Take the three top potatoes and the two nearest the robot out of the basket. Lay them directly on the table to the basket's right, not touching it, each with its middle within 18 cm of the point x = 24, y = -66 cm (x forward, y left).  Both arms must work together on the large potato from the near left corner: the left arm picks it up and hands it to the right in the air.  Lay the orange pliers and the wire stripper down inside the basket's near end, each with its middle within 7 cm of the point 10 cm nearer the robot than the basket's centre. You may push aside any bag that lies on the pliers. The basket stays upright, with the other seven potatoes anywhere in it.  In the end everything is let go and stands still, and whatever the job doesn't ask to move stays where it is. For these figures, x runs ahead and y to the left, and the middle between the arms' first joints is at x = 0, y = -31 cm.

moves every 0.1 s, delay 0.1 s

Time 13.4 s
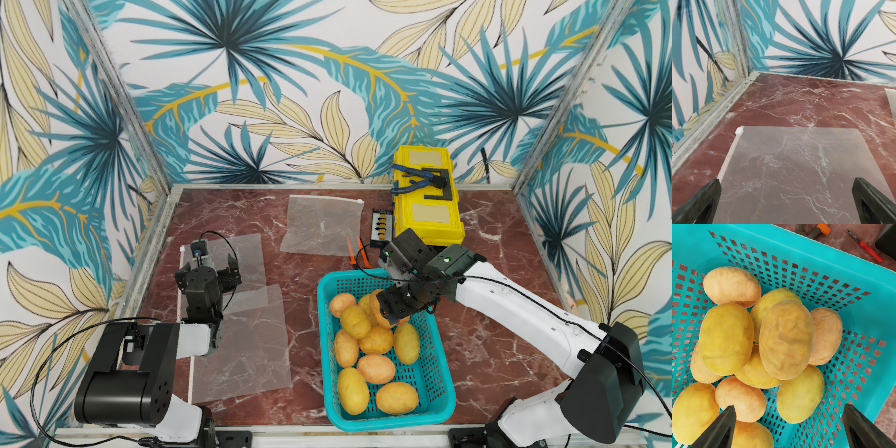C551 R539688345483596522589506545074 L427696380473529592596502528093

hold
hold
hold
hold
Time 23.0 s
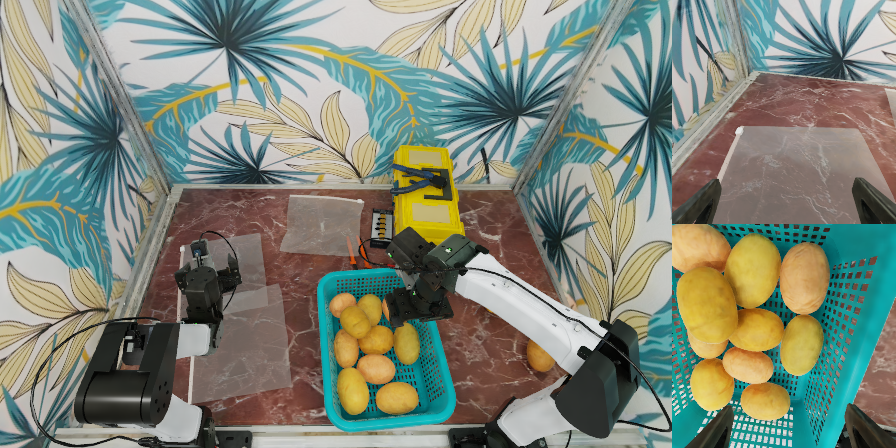C551 R539686337490599504596508525077 L427696380473529592596502528093

R436512518505492503500
R452519515504494502500
R472517511504497502500
R481513511504499502500
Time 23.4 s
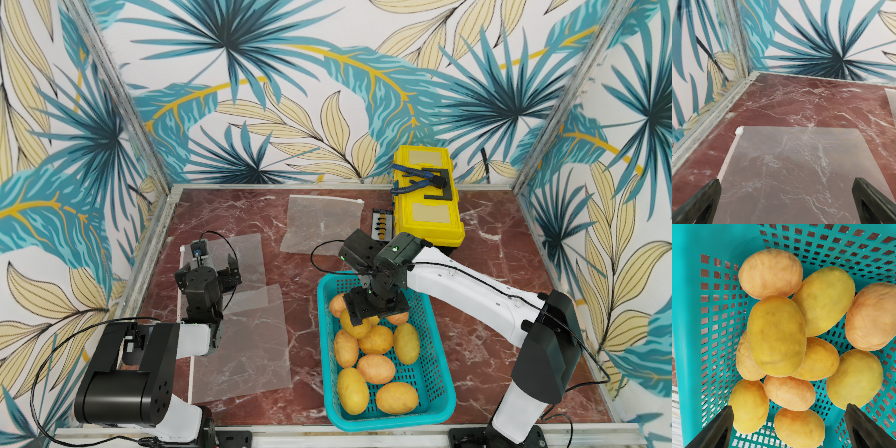C551 R524690339489599504594509533077 L427696380473529592596502528093

R486506509504500502500
R490505506503500501500
R493505504
R494506503
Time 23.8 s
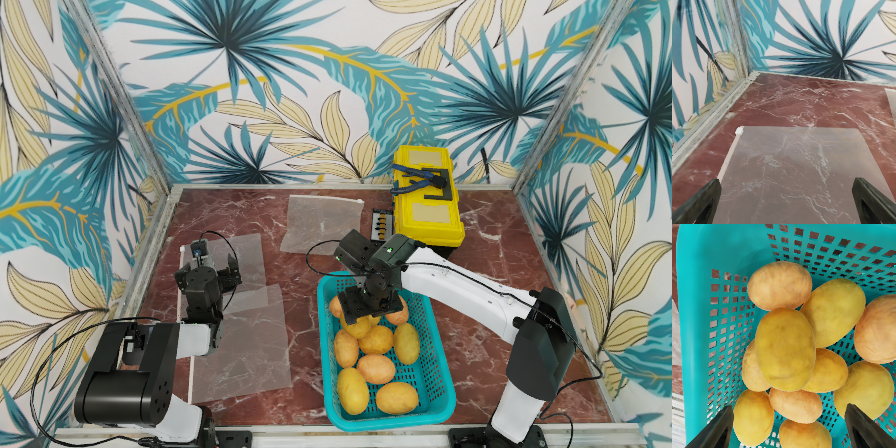C551 R521692341487599505594511533077 L427696380473529592596502528093

R494506503
R494506503
R496505503
R497503503
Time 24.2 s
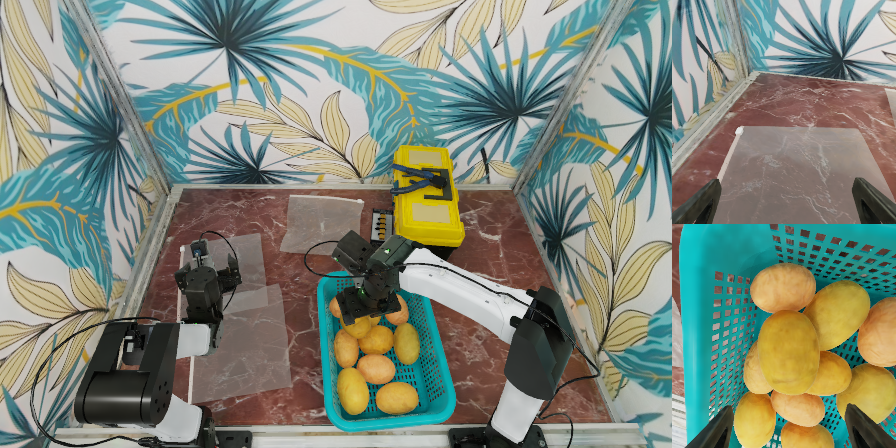C551 R520693341487599505594511533077 L427696380473529592596502528093

R499500503
R500499502
hold
hold
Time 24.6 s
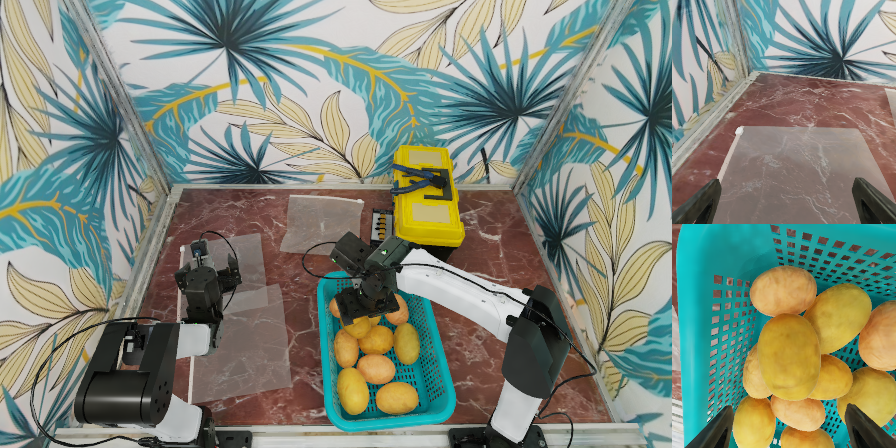C551 R520693342487599507594510533077 L427696380473529592596502528093

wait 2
R499504501500498500500
R499509502
R498521503500497500500
R499531504500496500500
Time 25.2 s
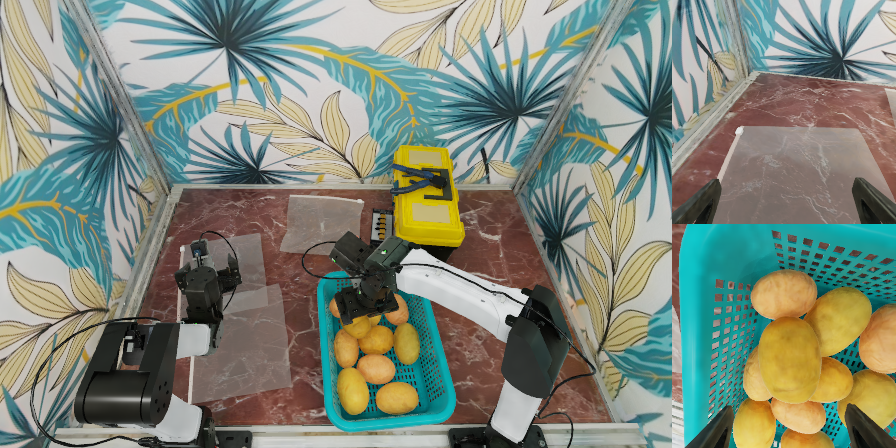C551 R519694342487599507594510534077 L427696380473529592596502528093

R499534504499496499500
R497531505500497500500
R496522506
R497517505
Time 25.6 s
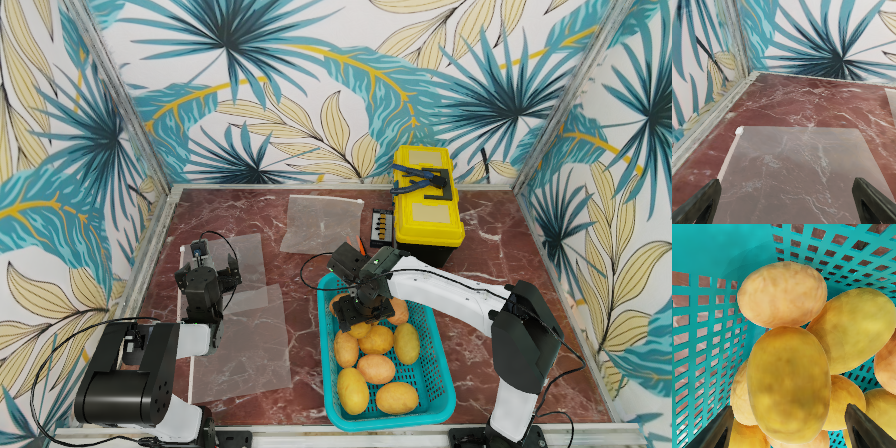C551 R519705342488599506593509536077 L427696380473529592596502528093

R498514504
R499514503
R501513501
R502511501
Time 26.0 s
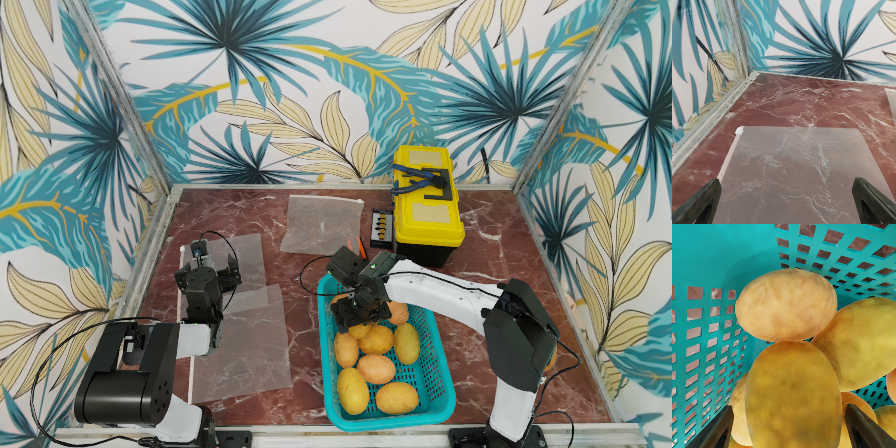C551 R518708343487599507593510536077 L427696380473529592596502528093

R502508501
R502506500
R503506500
R504505499
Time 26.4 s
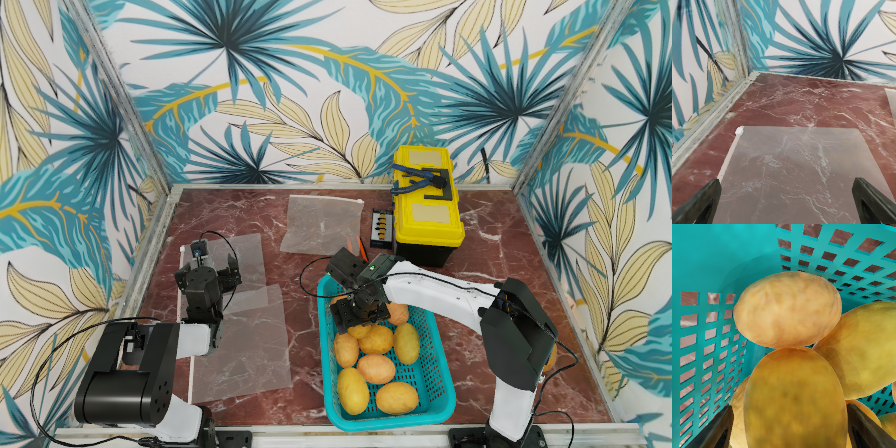C551 R517708344487599508593510536077 L427696380473529592596502528093

R504505499499499499460
R504505499498499499460
R503504499498499500460
R502504498498499500460
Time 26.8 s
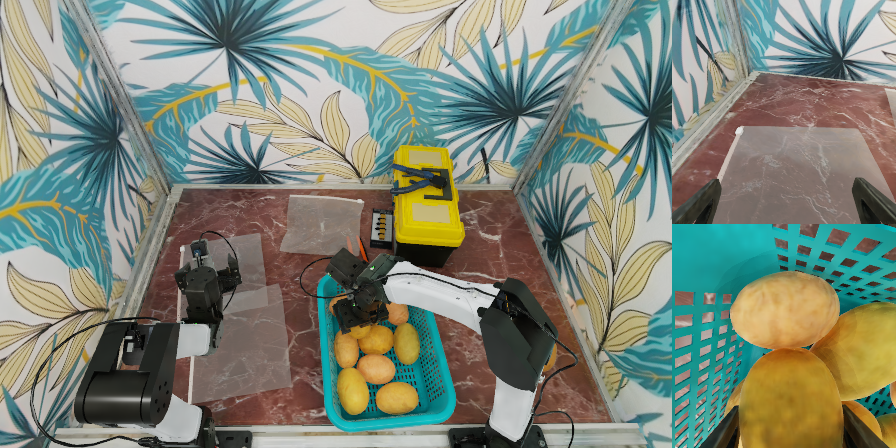C551 R517709344487599508592509537065 L427696380473529592596502528093

R501504497498499500460
R501504497
R501503498
R501503497
R501503498
R501503498
R501503498
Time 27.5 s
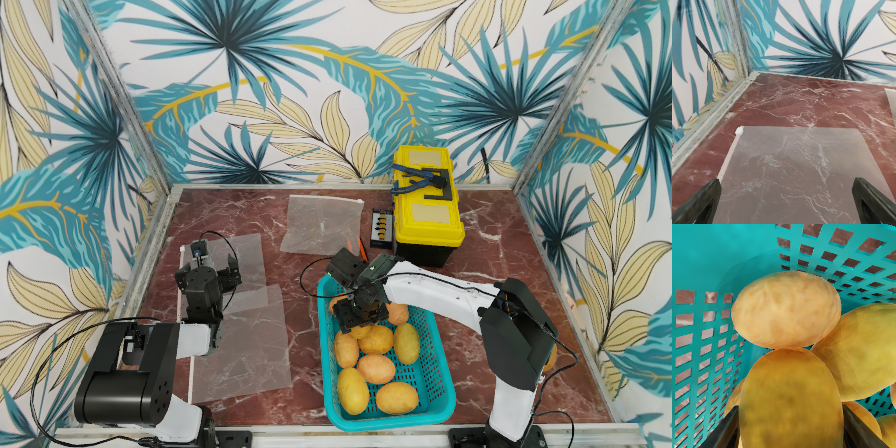C551 R517709344487599507592509538065 L427696380473529592596502528093

R501503498
R501503498
R502500498
R502496497
R504483497500501499490
R506470497500502499490
R510446497502504500490
R514424497503506500490
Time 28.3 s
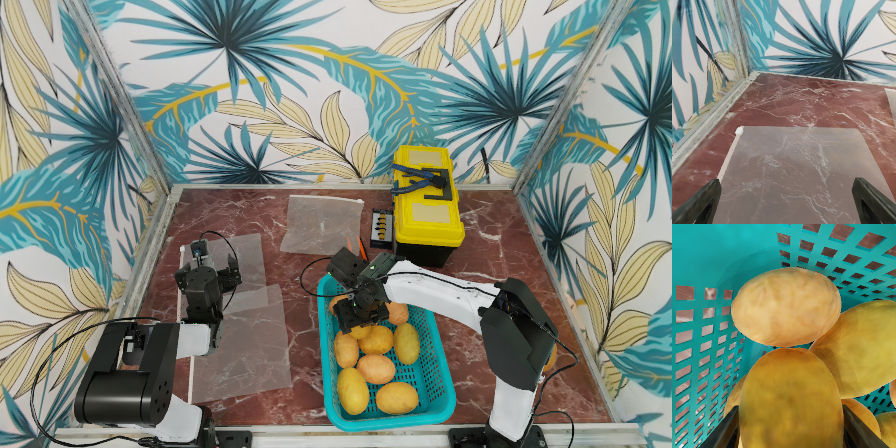C551 R519707342490599504592508538065 L427696380473529592596502528093

R526415498507509502490
R539414497509511503490
R565438494509513501490
R581459493508514499490
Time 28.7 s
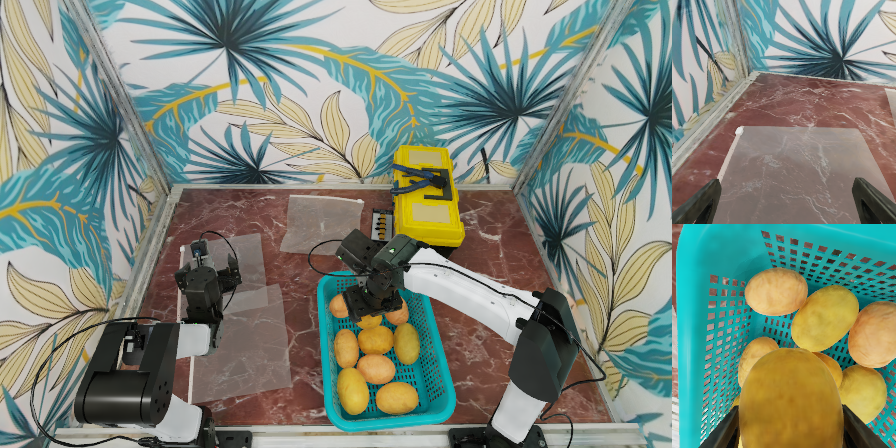C551 R527687341487599509594509532065 L427696380473529592596502528093

R590478492508513498490
R589487491509512497490
R585488493510510498490
R582488495511508498490
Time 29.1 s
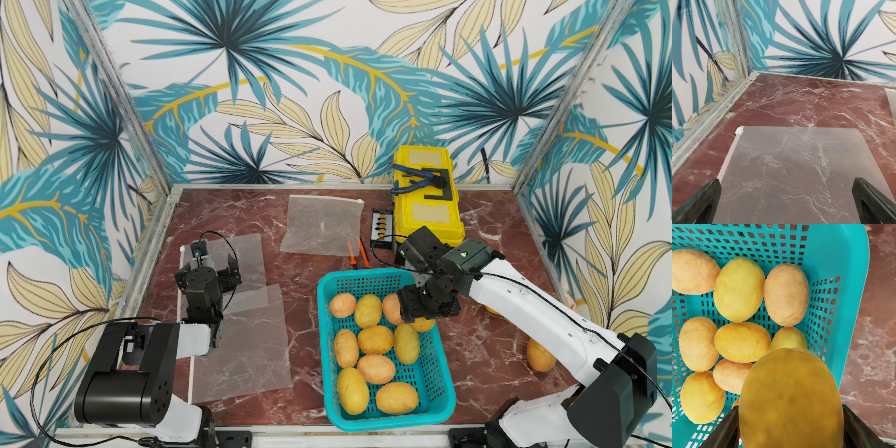C551 R557685338491599514599506516065 L427696380473529592596502528093

R582488496511507498490
R581490494511506498490
R577498493510504497490
R572504492510503497490
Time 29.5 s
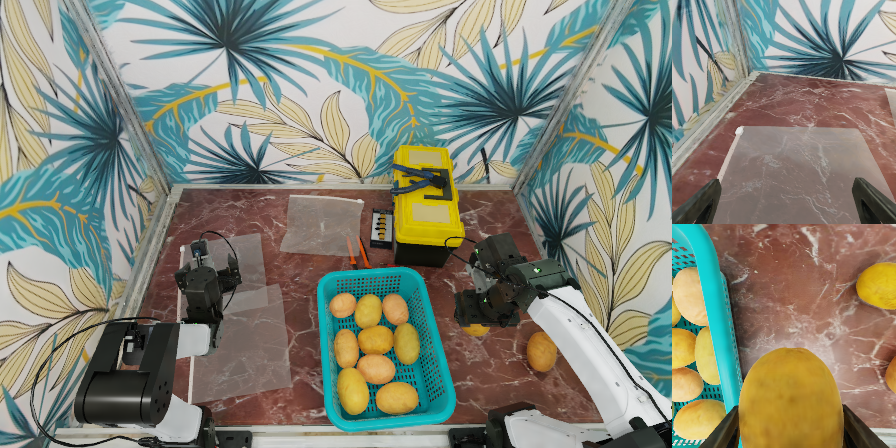C551 R586685336497597522600503499065 L427696380473529592596502528093

R554522496510501497490
R539535503512500497490
R521546509513498497490
R514547516514500496490
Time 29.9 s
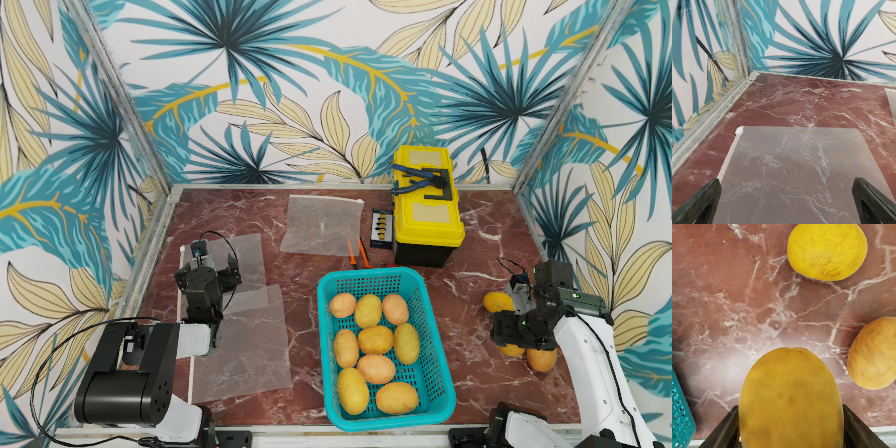C551 R600698330499598521600502492065 L427696380473529592596502528093

R510535522515501495490
R510523526516501495490
R510509528516502496490
R510504526514502496490
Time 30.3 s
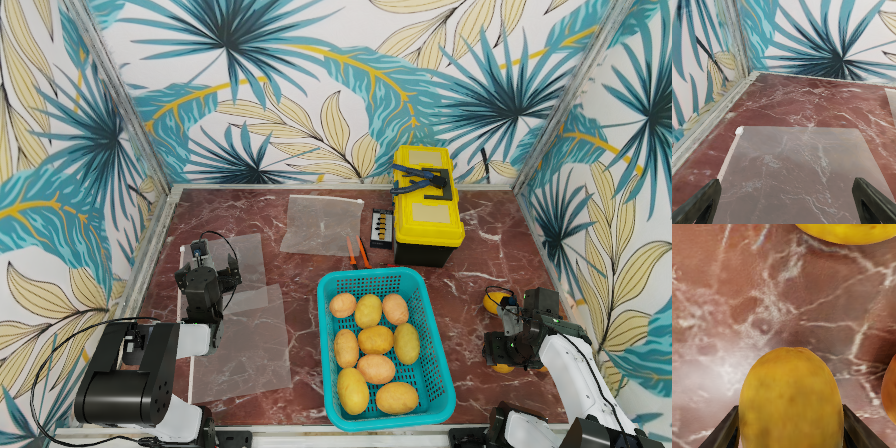C551 R602717329500597524600502493065 L427696380473529592596502528093

R508500522511502497490
R507498520510501497490
R506496517509501498490
R505498515508501498490
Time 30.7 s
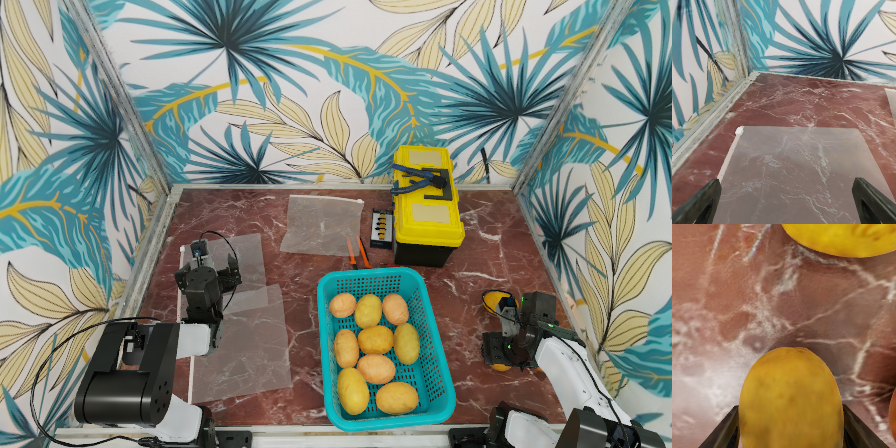C551 R602719331501596528600501493065 L427696380473529592596502528093

R505498513507502498490
R504497512506502498490
R504497511506502498518
R504496510505502498518
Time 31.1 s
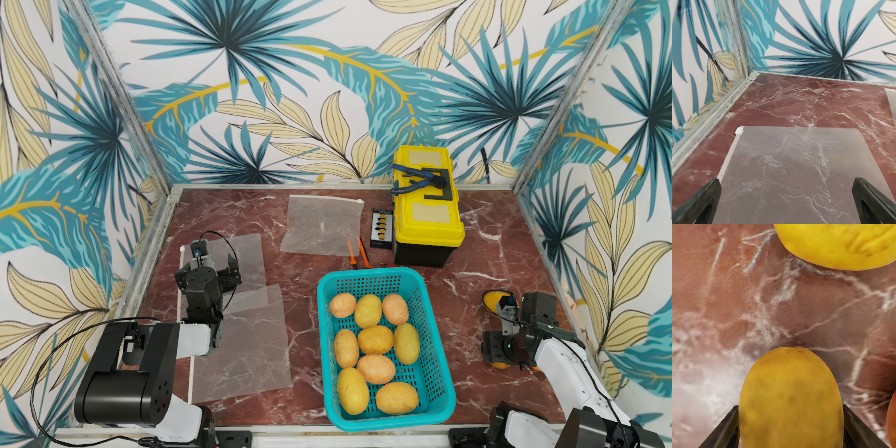C551 R603719332502595530600500493065 L427696380473529592596502528093

R504496509505502499516
R504493509505502499500
R504491509505502498500
R502493506503501499500
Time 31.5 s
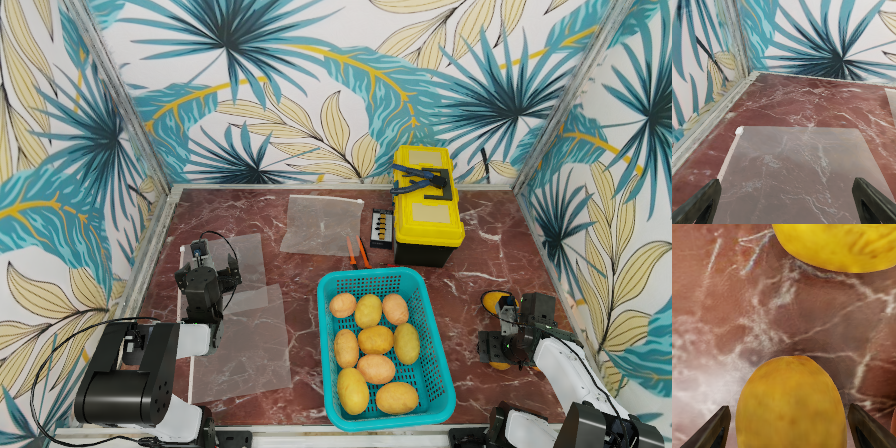C551 R603720334502595532600500493082 L427696380473529592596502528093

R502495503
R502496502
R501496502
R501496502
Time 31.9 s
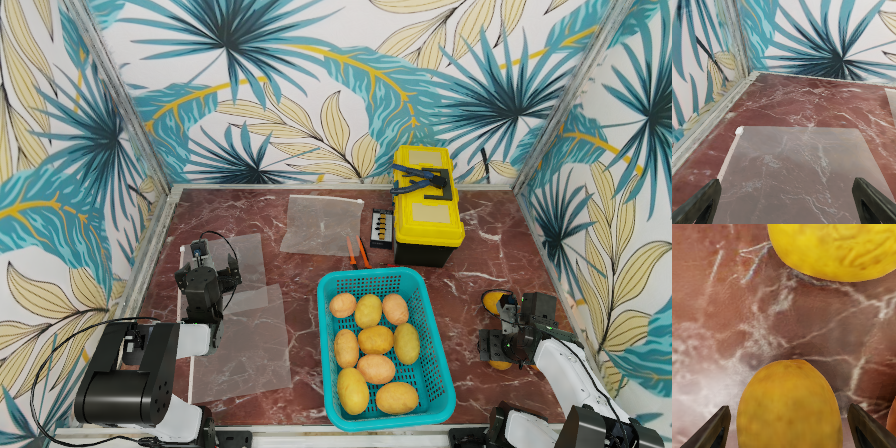C551 R603719334503594533600500492082 L427696380473529592596502528093

R501498501
hold
R500501498
hold
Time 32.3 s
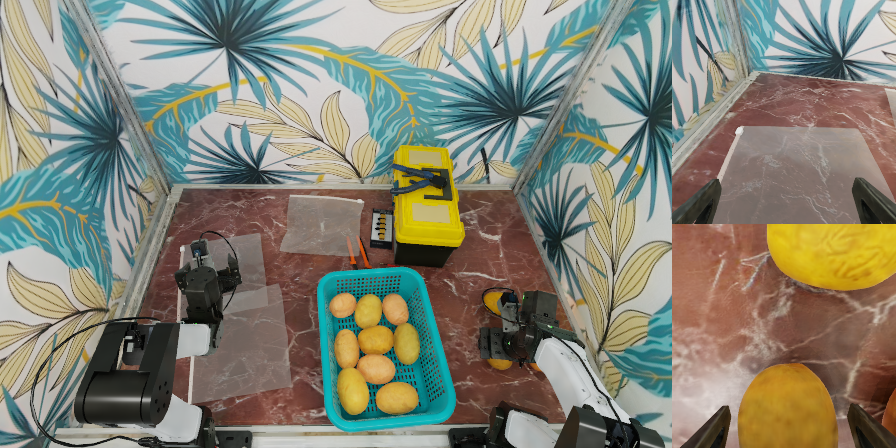C551 R603718335503594534600500492082 L427696380473529592596502528093

hold
hold
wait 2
R500492500
R499485500
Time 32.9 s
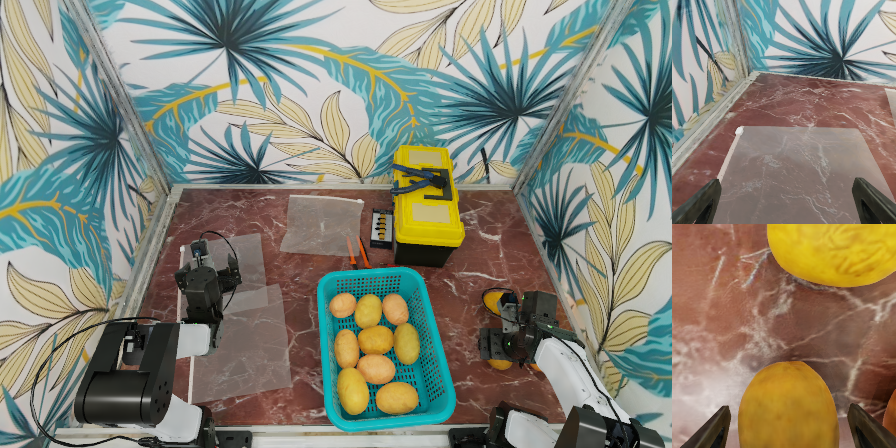C551 R603718334502594533600500492082 L427696380473529592596502528093

R496465499500495501494
R491451496499490501494
R478438488496475503500
R465435479492463506500
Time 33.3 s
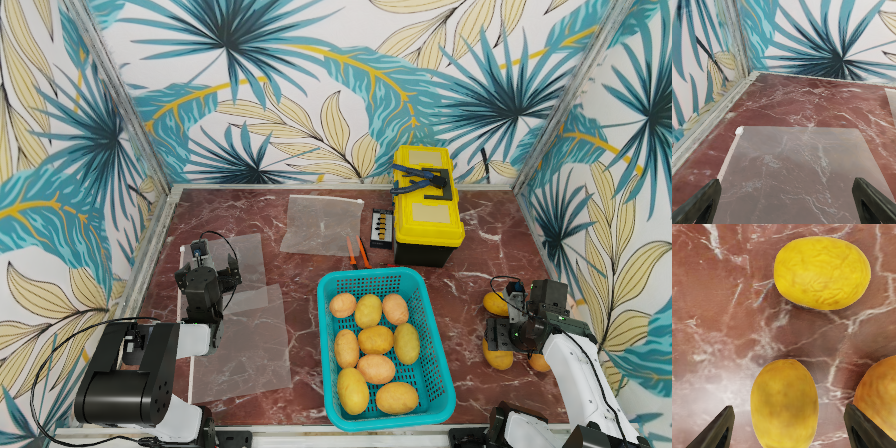C551 R604702337503593538600498499076 L427696380473529592596502528093

R446448467486450507500
R432461459483442508500
R419483451480439507500
R417495448480441505500
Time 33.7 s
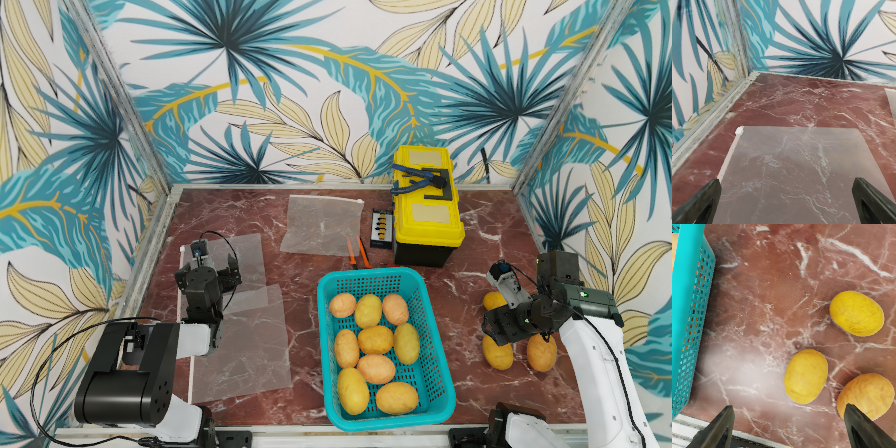C551 R590685334486595529591500542076 L427696380473529592596502528093

R418502449482443503500
R422503453484447501500
R427508459486452499500
R429513462487455498500
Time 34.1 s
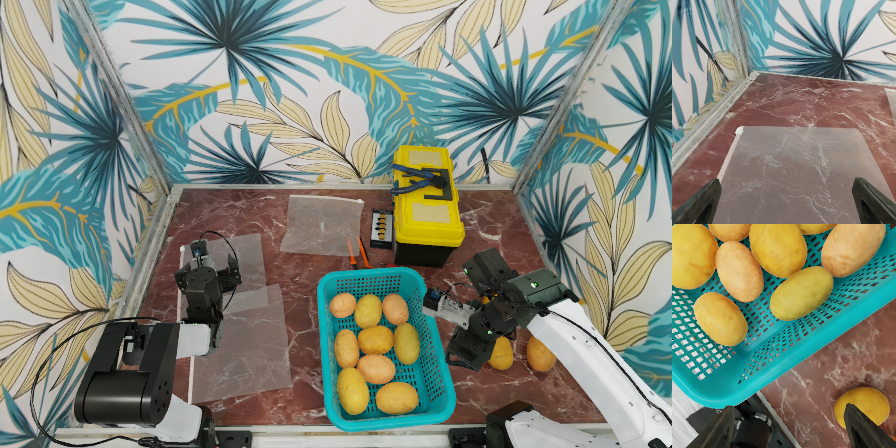C551 R560684318477597497539512591076 L427696380473529592596502528093

R444526468490467499500
R456536475493478500500
R473534483496489502500
R484531487497495501500
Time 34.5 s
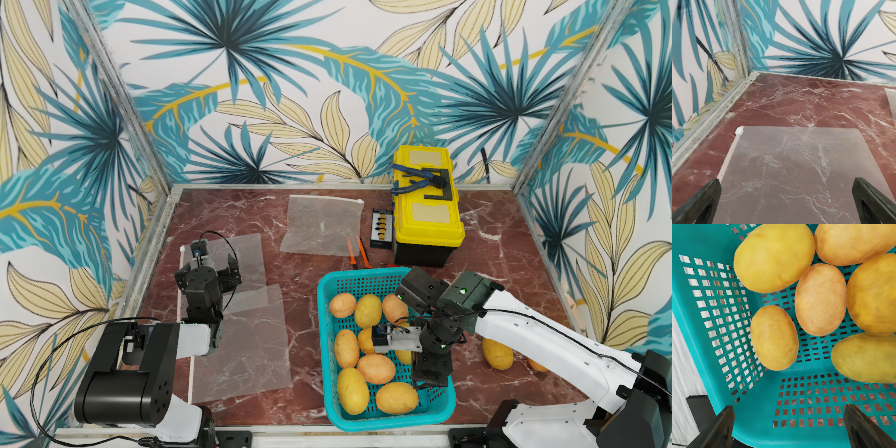C551 R545693310483597484509518598076 L427696380473529592596502528093

R490520492497499502500
R494512493497500502500
R497508493497500501500
R499507491496499500500
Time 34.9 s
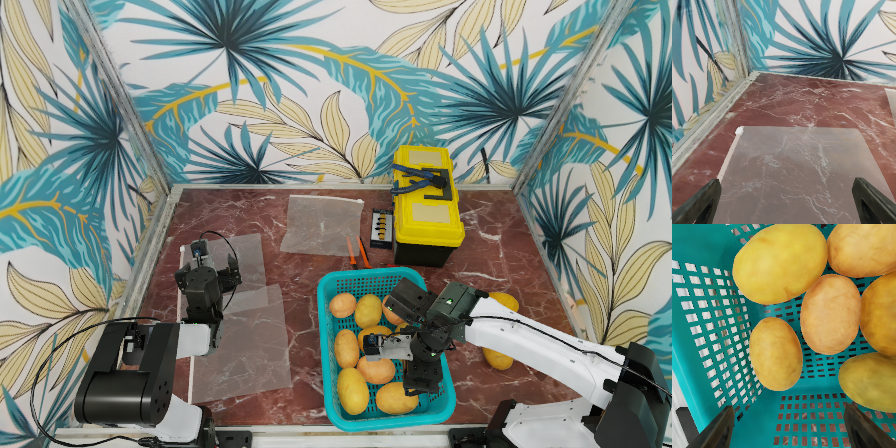C551 R543696310482597485509517598076 L427696380473529592596502528093

R500507491495499499500
R501507490495499499500
R501506491496499499500
R501504493497499499500
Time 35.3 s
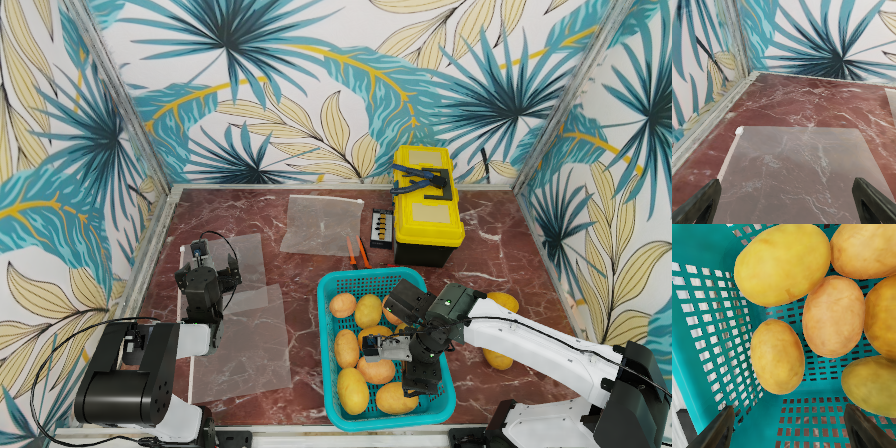C551 R542698309482597483508519598076 L427696380473529592596502528093

R500502497
hold
hold
hold
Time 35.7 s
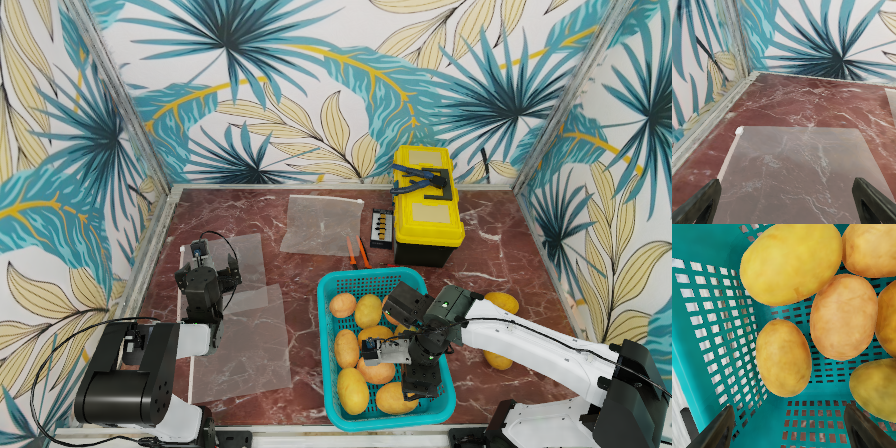C551 R542698308482597481507521598076 L427696380473529592596502528093

hold
R501505499
R501511498
R500522496500499500500
R498529495
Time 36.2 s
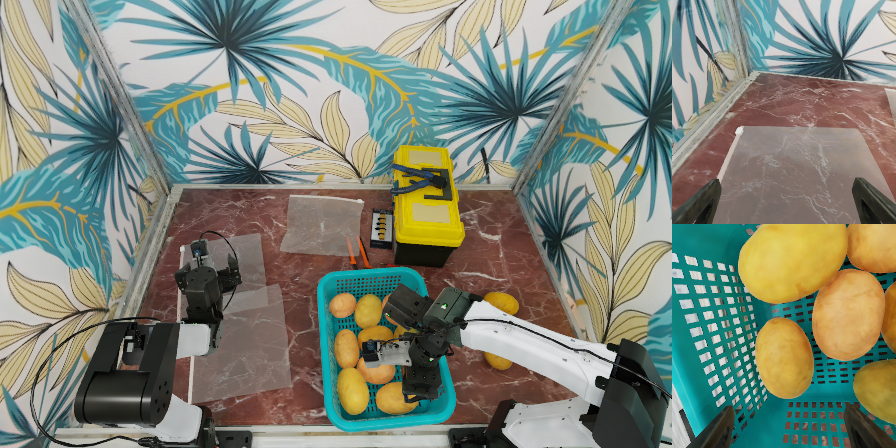C551 R543701307483597480508522597076 L427696380473529592596502528093

R495532496
R492532498502499503500
R489525501503499503500
R488519502503500504500
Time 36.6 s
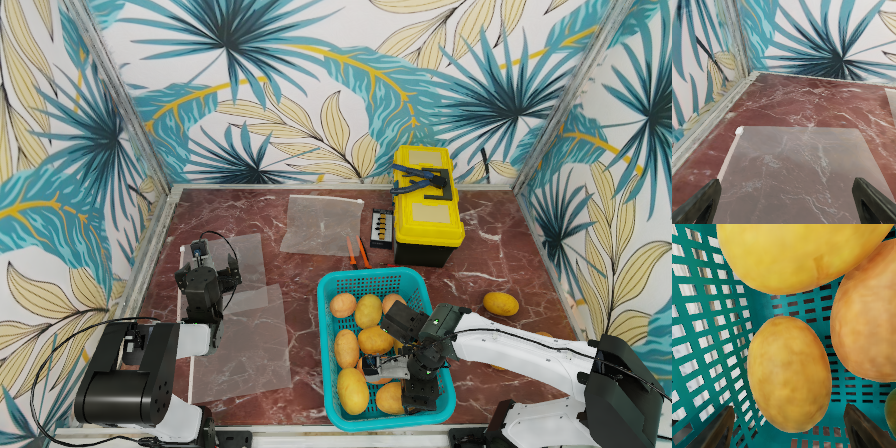C551 R544711305485597479506522597076 L427696380473529592596502528093

R491514500
R495512498
R497511497
R498511496
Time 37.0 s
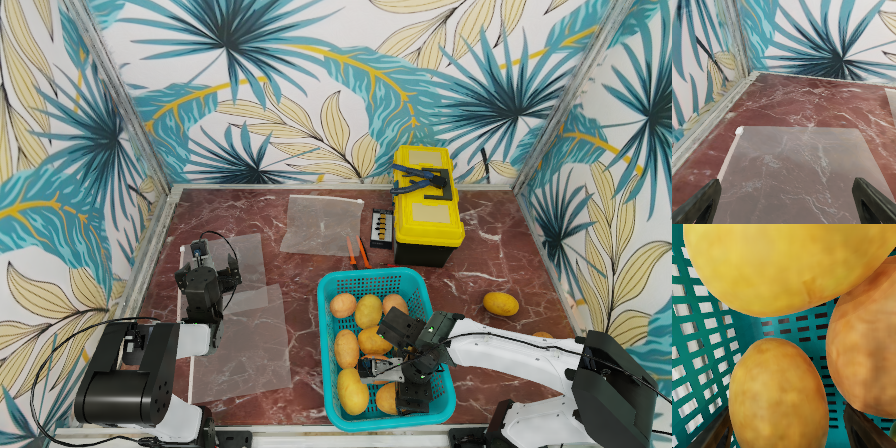C551 R541715305481597482507520598076 L427696380473529592596502528093

R498510495
R499509495
R499507494
R500506494498497499500
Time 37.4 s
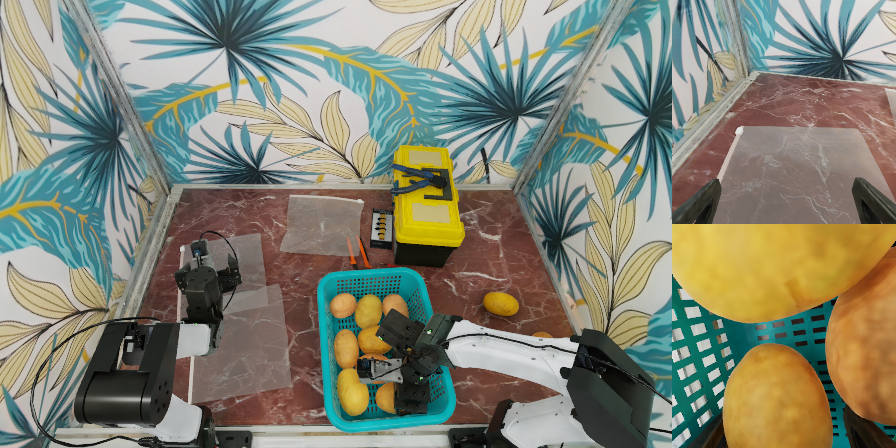C551 R541717306481597483508519598075 L427696380473529592596502528093

R500505493498497499500
R500505493498497499500
R500504493498497500460
R500503493498497500460
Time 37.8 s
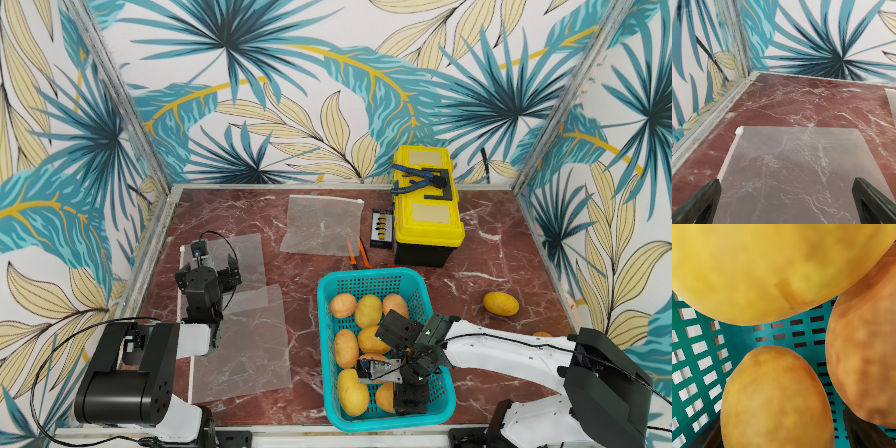C551 R541718305482597481507520598062 L427696380473529592596502528093

R501503497499498500460
R501501498500498500460
R501501498500498500460
R501501498
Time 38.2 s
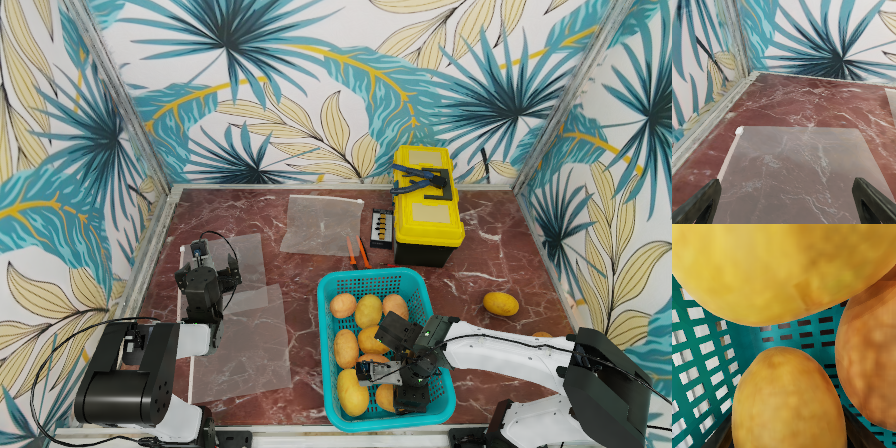C551 R541718305482597481507520598063 L427696380473529592596502528093

hold
hold
hold
hold
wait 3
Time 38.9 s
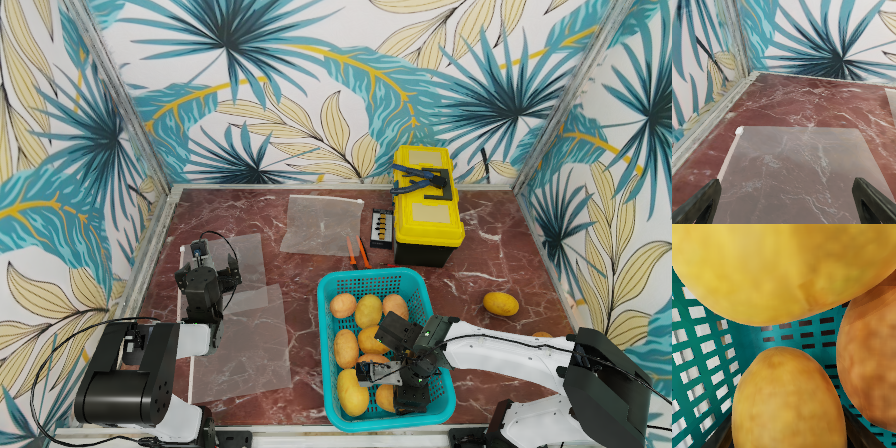C551 R541718305482597481506520598063 L427696380473529592596502528093

hold
R501498499 L502498497499500500500
R502494500499501500490 L505495495498500500500
R504482502499503500490 L511489488495500500500
R505469503500504500490 L516483482493499500500
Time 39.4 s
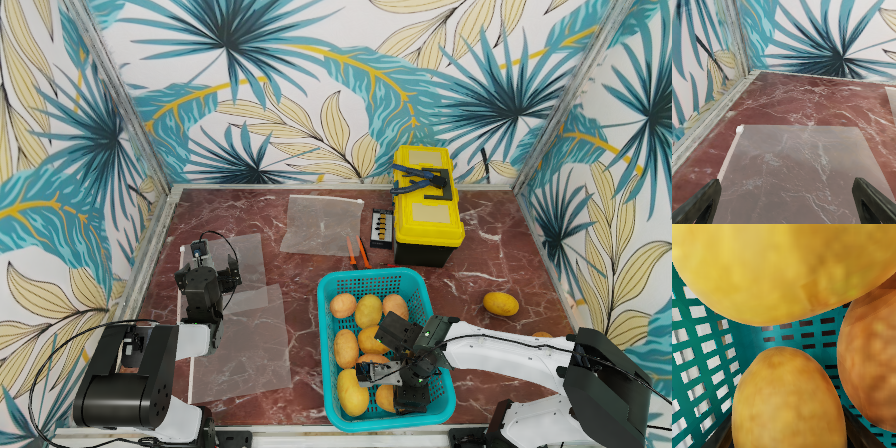C551 R541717304482597481506520598063 L428695379473531591596502527093

R508446507500507500490 L522479476489499499487
R510429509500509501490 L524480472485497499487
R514417514500513501490 L526486466481496500493
R522415513499515500490 L527494461478495501500
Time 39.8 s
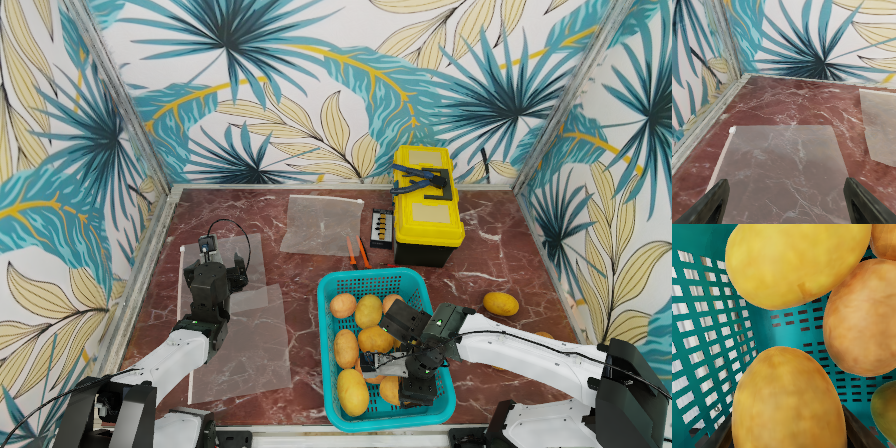C551 R542704306480597483509519598063 L437685374477534591597502524081

R539431515497521499490 L529503455475494502500
R552447516497526499490 L530507451474492503500
R566470519497531499490 L533509447474491503500
R569483522498531500490 L533511445474490504500
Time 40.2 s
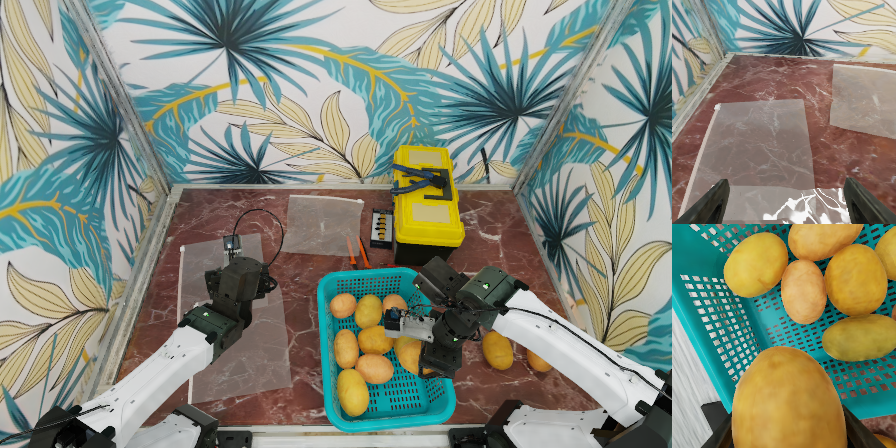C551 R555684315475596489536520591063 L456680363481553583598504519081

R566498524500533501490 L534514443474488505500
R560510524501533502490 L534514441474487507500
R543531516502532502490 L535511438474487507500
R528544515504532502490 L536507437475486507500
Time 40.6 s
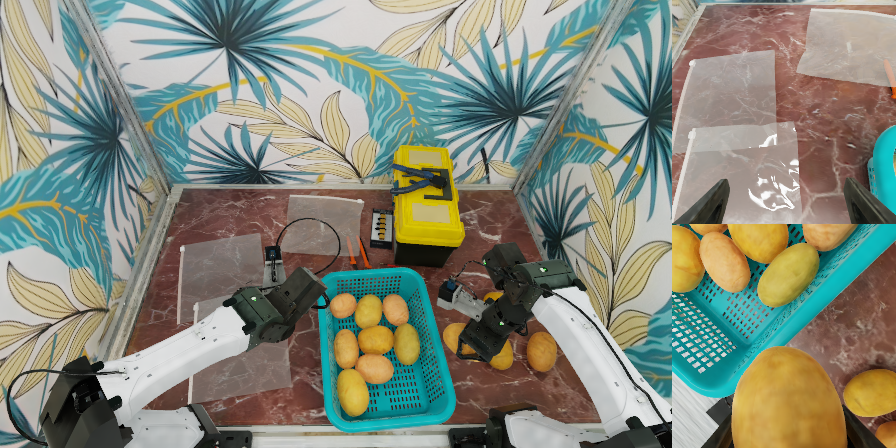C551 R577688323473596497570522568063 L478683348480572566598510518081

R512552513506528502490 L536505436475486507500
R505553517508528502490 L538504435475487507500
R502542521510522501490 L539504435475487504500
R502532524511518501490 L540503435475488502500
